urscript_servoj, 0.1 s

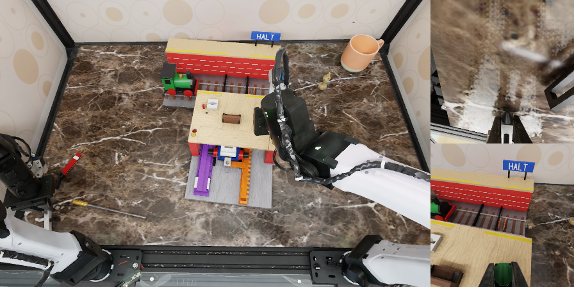R joints 42 81 49 -2 30 19, 355 -108 179, 86 9 -51, 10 -100 0, 18. L joints 42 97 52 -56 -13 21, 139 480 18, -31 3 -95, 31 -94 -13, 12. Camera -3 5 702, 43 3 -90, 1 -100 -3
servoj([0.7330, 1.4133, 0.8497, -0.0305, 0.5308, 0.3318]) # right
rq_move(205) # right
servoj([0.7323, 1.6954, 0.9003, -0.9731, -0.2348, 0.3707]) # left
rq_move(222) # left

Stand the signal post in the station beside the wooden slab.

servoj([0.7294, 1.4235, 0.8207, 0.0100, 0.5285, 0.3424]) # right
rq_move(255) # right
servoj([0.7274, 1.6918, 0.8910, -0.9686, -0.2341, 0.3657]) # left
rq_move(255) # left
